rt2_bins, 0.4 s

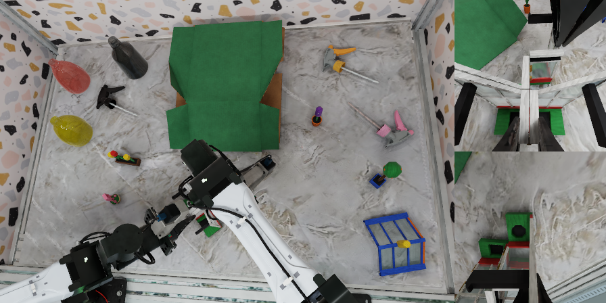R 233 -98 113, 0 3 -100, -73 -68 -2, 5. L 198 16 104, 52 -64 -56, -79 -62 -2, 18. Camera 146 -210 844, 27 18 -95, 4 -98 -17

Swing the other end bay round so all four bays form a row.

0 128 129 128 128 129 179 255 132 137 127 127 129 80 255
